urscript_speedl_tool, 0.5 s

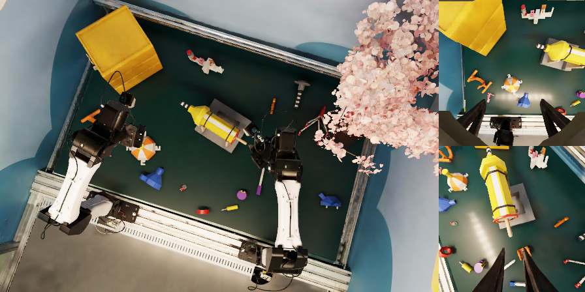R 121 1218 166, -42 82 40, 74 6 67, 28. L -281 1107 209, 12 92 38, 95 0 -30, 91. Camera 1404, 0 99 13, 100 0 0

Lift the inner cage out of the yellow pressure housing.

speedl(in_tool([0.003, -0.001, 0.033, 0.09, 0.11, -0.22]), a=5) # right
rq_move(176) # right
speedl(in_tool([0.001, 0.000, 0.000, 0.00, 0.00, 0.00]), a=5) # left
rq_move(0) # left
